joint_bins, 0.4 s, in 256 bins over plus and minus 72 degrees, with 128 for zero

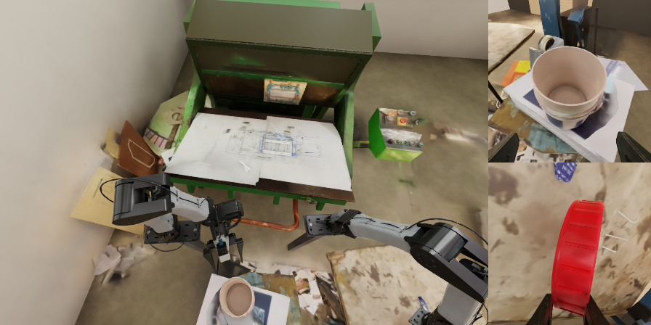R joints -147 118 62 -10 2 -89, -361 -544 132, -36 -20 -91, -77 -49 41, 28. L joints -80 90 20 -6 71 73, -124 94 218, -92 -24 -32, -26 96 3, 92. Camera -149 30 1021, 46 -1 -89, -4 -100 -1

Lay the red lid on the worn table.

128 141 107 187 130 128 32 128 128 128 128 128 128 255
